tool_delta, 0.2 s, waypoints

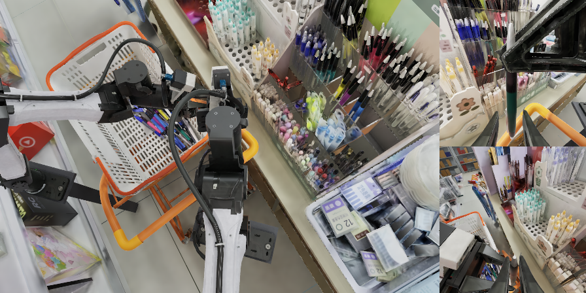R -76 623 318, -14 32 94, 99 13 10, 10. L -94 695 324, 98 14 -10, -10 -1 -99, 27. Camera 900, -11 95 29, 99 11 0

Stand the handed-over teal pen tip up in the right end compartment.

R503501499500500500493 L502500499500501500501
